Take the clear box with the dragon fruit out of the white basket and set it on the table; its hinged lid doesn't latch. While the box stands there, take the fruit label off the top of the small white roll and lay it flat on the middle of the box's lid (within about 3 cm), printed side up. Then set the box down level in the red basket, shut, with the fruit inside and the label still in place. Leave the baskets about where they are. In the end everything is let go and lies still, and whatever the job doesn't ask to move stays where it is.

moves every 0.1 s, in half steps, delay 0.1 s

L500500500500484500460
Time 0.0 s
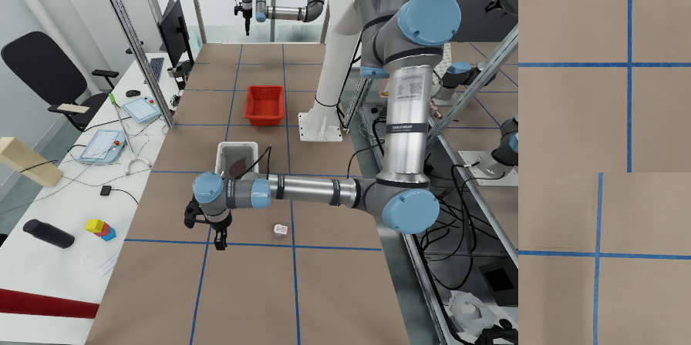C554 R472697738497600506505494600087 L465694322501600497504503600088

L500500500500468500460
L500500500500468500460
L500500500500474500490
L498500500500484500460
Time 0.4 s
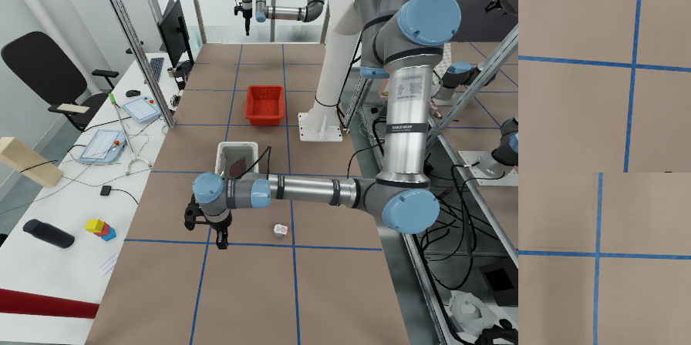C554 R472697738497600506505494600087 L465694322501600497495503600071

L498500500500492500460
L498498500500496500460
L498498500500500500460
L500498500500500500460
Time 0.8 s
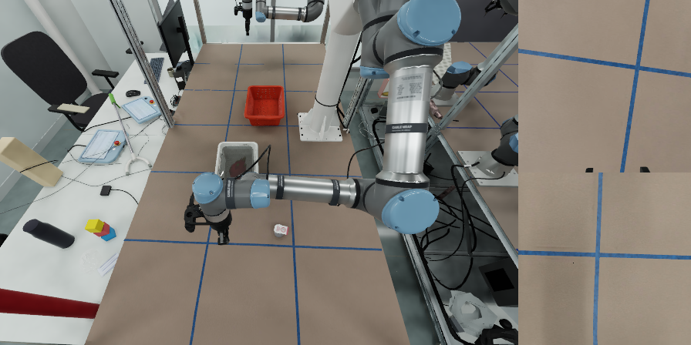C554 R472697738497600506505494600087 L465694322501600497489503599037

L498500502500500500470
L497500508500498500486
L491502517500496500493
L486502527498492500495
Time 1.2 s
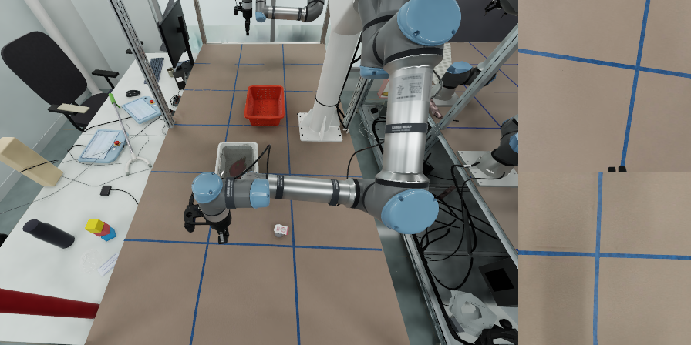C554 R472697738497600506505494600087 L465694322501600497489503599003

L479504542498488500500
L472506554496484500500
L467506567496480500500
L462508579496476500500
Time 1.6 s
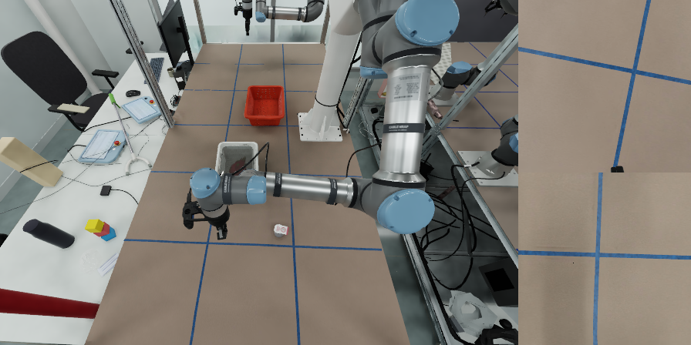C554 R472697738497600506505494600087 L463695326502600496483504599001

L457510592494472500500
L457514606494470502500
L456516618494466502500
L455518630494462502500
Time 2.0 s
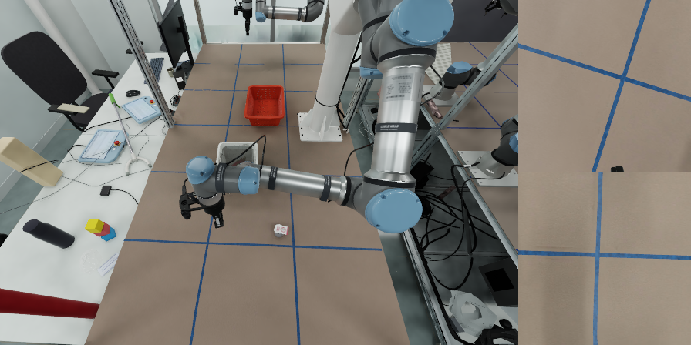C554 R472697738497600506505494600087 L458696337502600494472506596001

L455520640496460504500
L458522650496458504500
L461524660496456504500
L466526669497454506500
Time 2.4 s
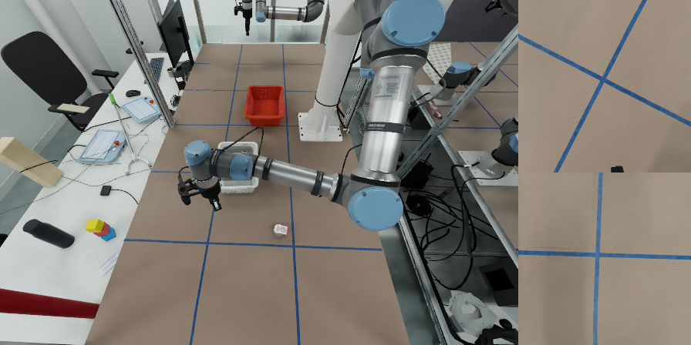C554 R472697738497600506505494600087 L452698353502600493456507589001

L473526679499452506500
L479528686499450506500
L486528692500450506500
L492530695500450506500
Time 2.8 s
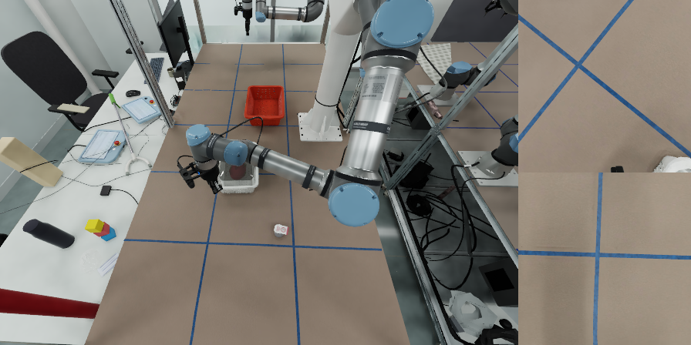C554 R472697738497600506505494600087 L448701373501600492438507578001

L500530699502448506500
L509530700502448506500
L517528701504448506500
L527528700506448505500
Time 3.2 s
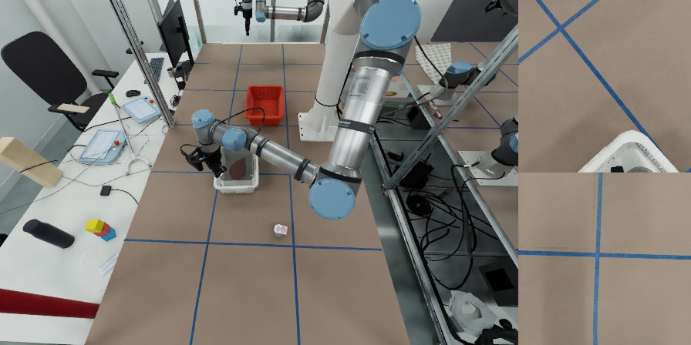C554 R472697738497600506505494600087 L448705397500600493423505563001

L533526698506448505500
L540524695508450505500
L546522691508450503500
L549520685508452503500
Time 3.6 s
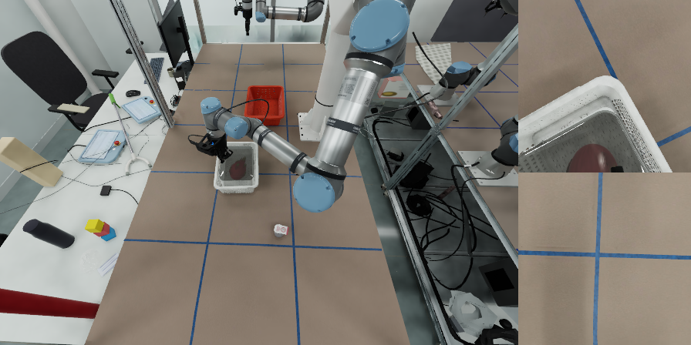C554 R472697738497600506505494600087 L451708421499600495410502544001

L555516676508454501500
L556514668510456501500
L559512658510458501500
L560510646510460499500
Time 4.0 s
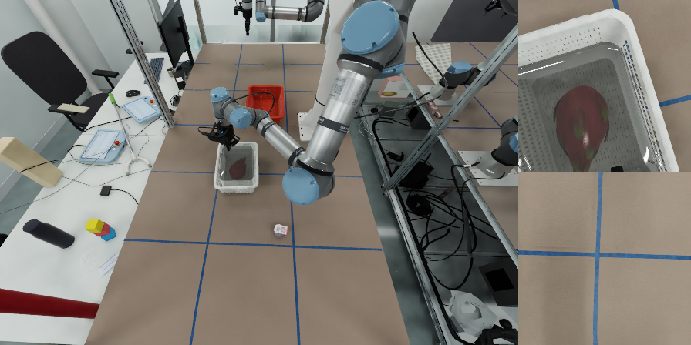C554 R472697738497600506505494600087 L457710442499600498403500525001

L557508634510462499500
L556506622508466499500
L551504608508470499500
L548502592506474498500
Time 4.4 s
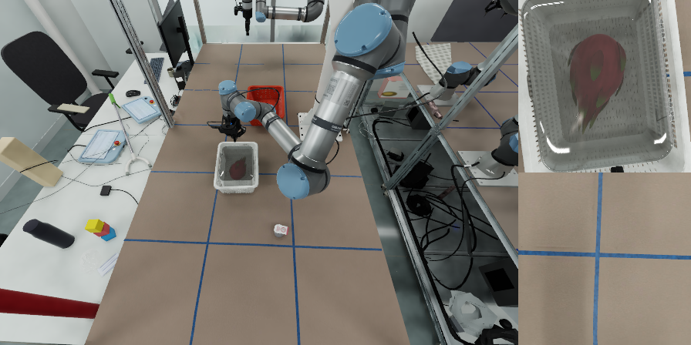C554 R472697738497600506505494600087 L464711458499600502400499509001

L541502577506480498500
L533500561504484498500
L526500544504488500500
L516500529502494500500
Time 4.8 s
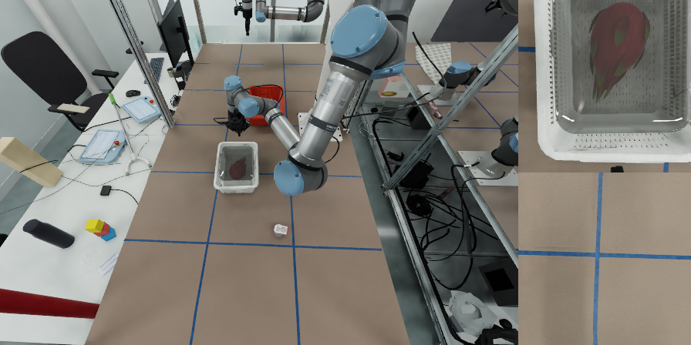C554 R472697738497600506505494600087 L468712468500600504400500499001

L511500517
L507500509
L504500506
L502500504
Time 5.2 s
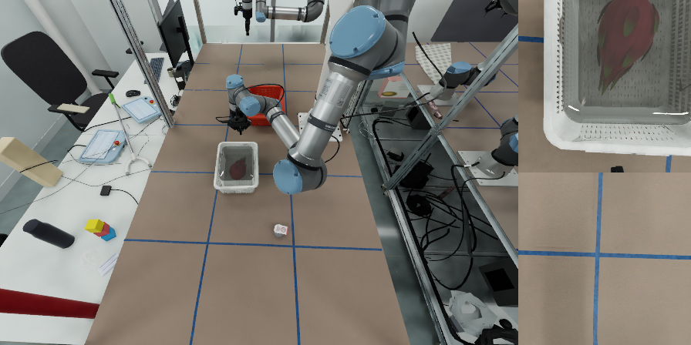C554 R472697738497600506505494600087 L470712470500600505400500496001

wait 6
L508508497504500500500
L516518495508500499500
L523526492512500499500
L527534492514500499500
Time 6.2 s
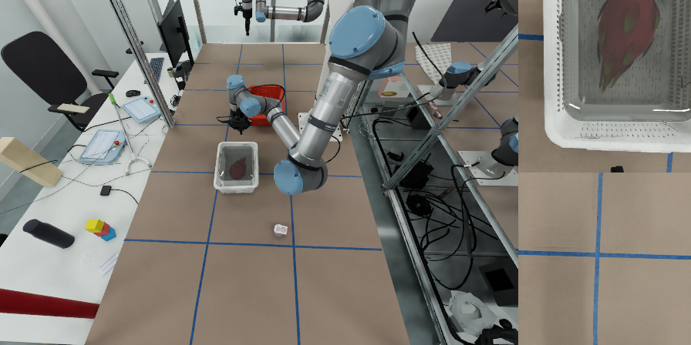C554 R472697738497600506505494600087 L471712471500600506400500498001

L531536491514500501500
L531538491514500501500
L533540489514500501500
L529536490512500499500
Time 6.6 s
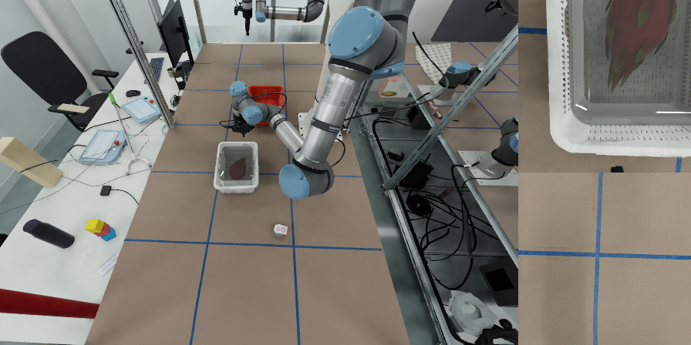C554 R472697738497600506505494600087 L474716470499599512400500498001

L521538490514500499500
L513542491514500499500
L507546491516498499500
L505544494516498499500
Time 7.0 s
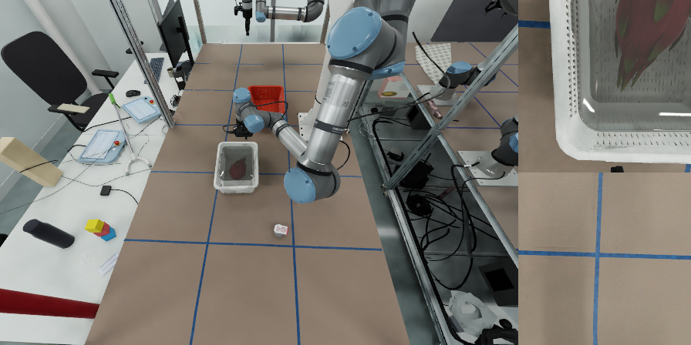C554 R472697738497600506505494600087 L477721469499598518400500498001

L503546492514498499500
L503548490512498499500
L501538490508500499500
L501530486500500500500
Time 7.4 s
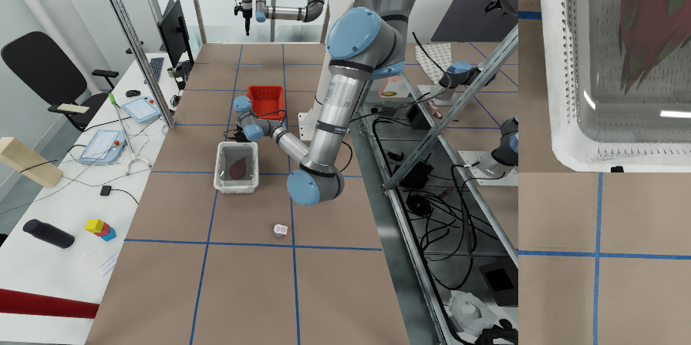C554 R472697738497600506505494600087 L477726469499597525400500498001

L502522480494500499500
L502518476480498500500
L501516470470498499500
L500514478456498500500
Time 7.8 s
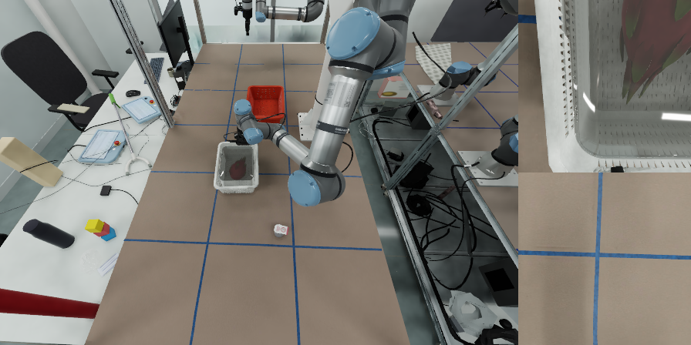C554 R472697738497600506505494600087 L477729467500597523400500498001

L501514486448500498500
L501518488440500499500
L503518488436500497500
L503518488434500497500
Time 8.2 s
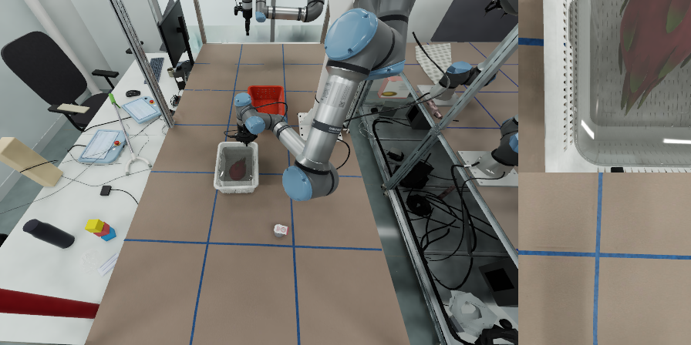C554 R472697738497600506505494600087 L477731465500600503400500498001

L503516488434500497500
L503514488434500497500
L503510488434500497500
L501506488434500497500
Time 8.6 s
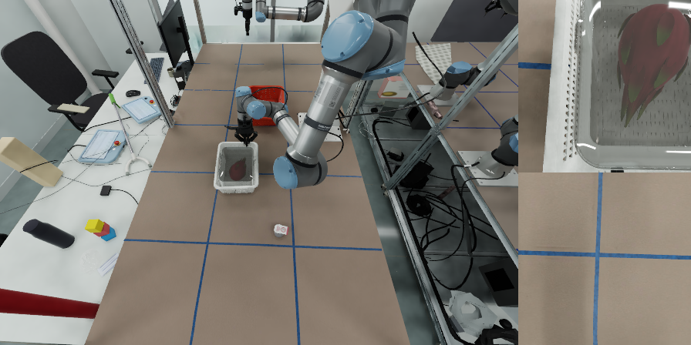C554 R472697738497600506505494600087 L477733464501597475400500498001

L501504488434500497500
L501494490438500499500
L501484490444500499500
L501470490448500498500
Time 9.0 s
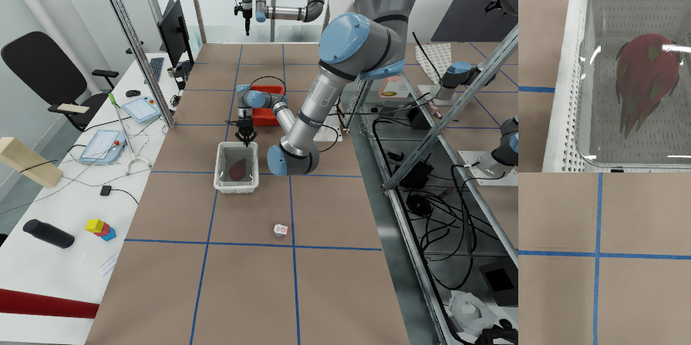C554 R472697738497600506505494600087 L477733463501587450400500498001

L501458488450500500500
L499446486450504500500
L497436484450508500500
L489428483452514502500
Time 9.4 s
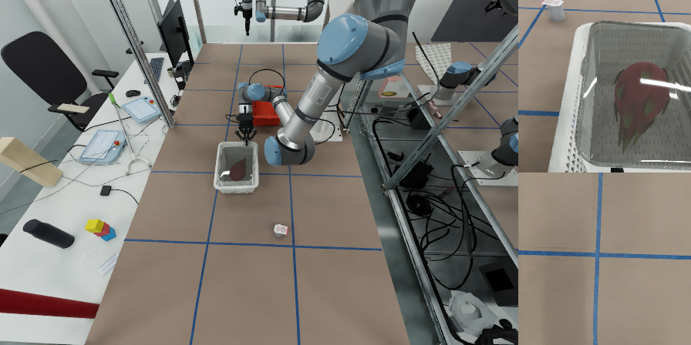C554 R472697738497600506505494600087 L477729462501574433400500499001

L483422483454522502500
L474420482460532503500
L468420481464542503500
L460426481472550504500
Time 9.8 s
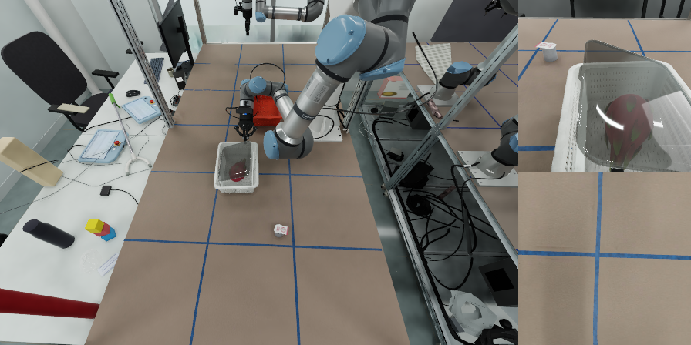C554 R472697738497600506505494600087 L475720460494560420400500507001

L454430482480558504500
L458448481486554503500
L462462483492548501500
L469474487496540500500
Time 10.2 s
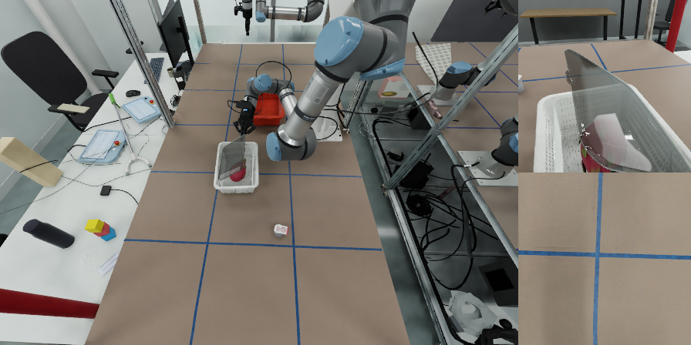C554 R472697738497600506505494600087 L470712458475553419404500529001

L475482488498532500500
L479486490498526500500
L481490490498524500500
L483494491500522500500
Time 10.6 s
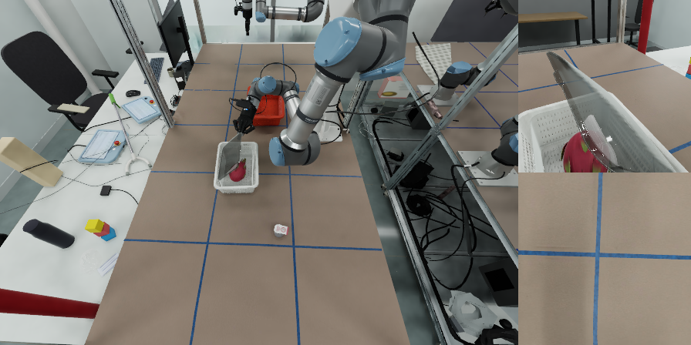C554 R472697738497600506505494600087 L467709457463552423410500543001

L483496491500522500500
L485498491500520500500
L487498493500518500500
L487498493500516500500
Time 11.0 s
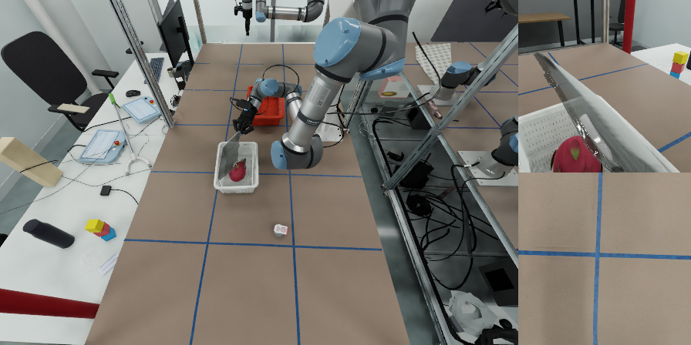C554 R472697738497600506505494600087 L465708456456552426414500551001

L489498493500516500500
L490498495500514500500
L492500495500514500500
L492500495500514500500
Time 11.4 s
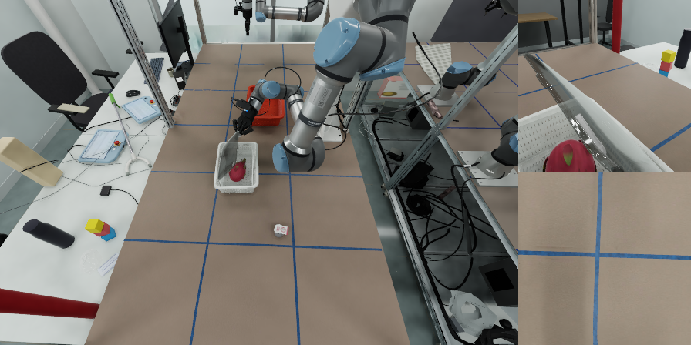C554 R472697738497600506505494600087 L463708456451552430418500557001

L492500495500514500500
L492500495500514500500
L492500495500514500500
L492500495500514500500
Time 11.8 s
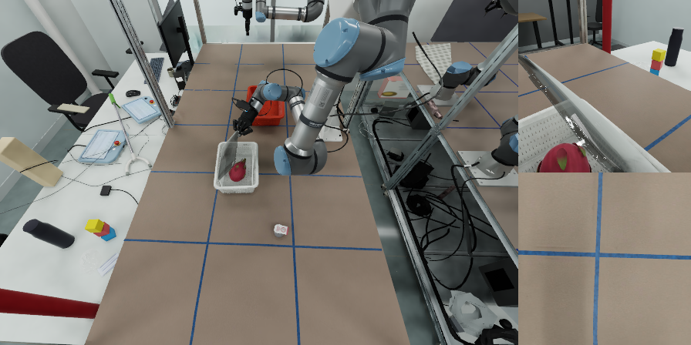C554 R472697738497600506505494600087 L462708455447552433421500562001

L492500495500514500500
L492500495502514498500
L494502495502514498500
L494502495502510498500
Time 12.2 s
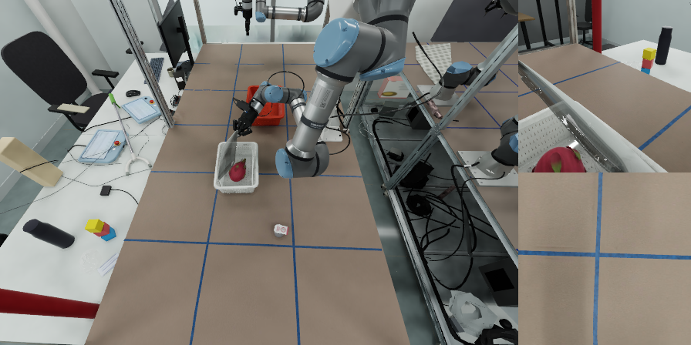C554 R472697738497600506505494600087 L461708455444552436425500566001

L496502496500508500500
L498500496
hold
hold
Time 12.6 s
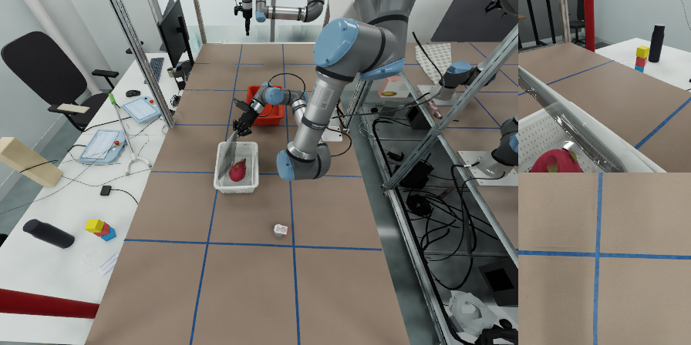C554 R472697738497600506505494600087 L460708455441553439428500569001

hold
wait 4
L498504500502508498500
L496506500502518498500
L494508500502528498500
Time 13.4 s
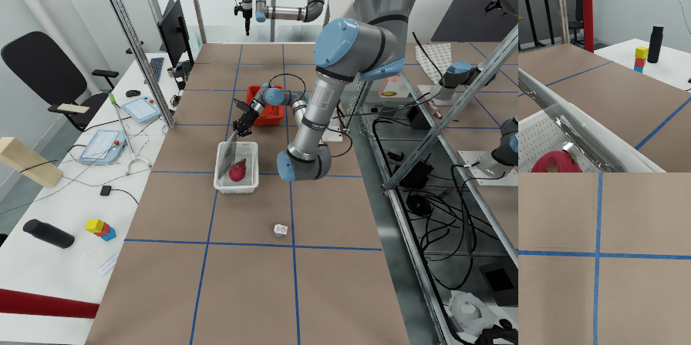C554 R472697738497600506505494600087 L460708454441553439429500570001

L494510500502536498500
L492514501504546496500
L490518501504552496500
L490520501503558494500
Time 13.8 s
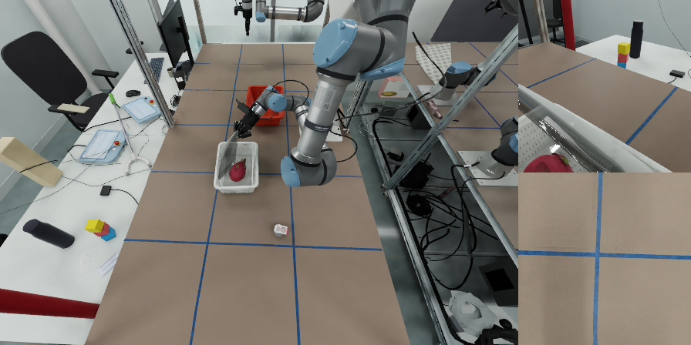C554 R472697738497600506505494600087 L460710454433554449439500579001

L490522501503562494500
L494524502503564492500
L498526502505564490500
L508530505505560488500
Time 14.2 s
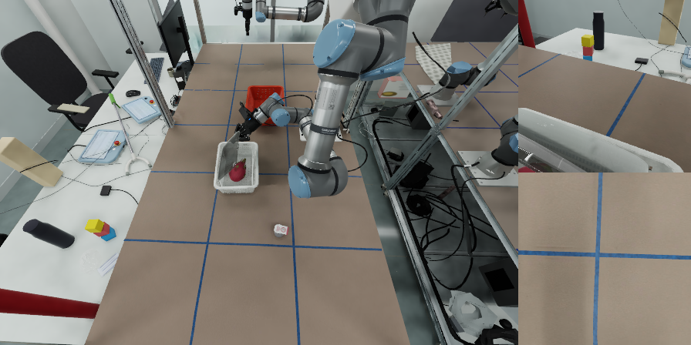C554 R472697738497600506505494600087 L458713454425557468461500592001

L519532506505556486500
L521530506503546488500
L521532508501536488532
L521534510501530490532
